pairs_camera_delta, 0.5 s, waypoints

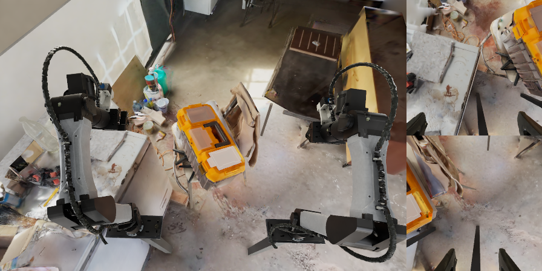R 385 1 744, 1 12 99, 100 7 -2, 45. L -310 -43 742, 1 9 100, 100 2 -1, 93. Camera 910, -1 -54 -84

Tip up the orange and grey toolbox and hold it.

R: position x=-47 y=+26 z=+26 rotation rx=+7.2 ry=+0.6 rz=+7.3 grip=-45
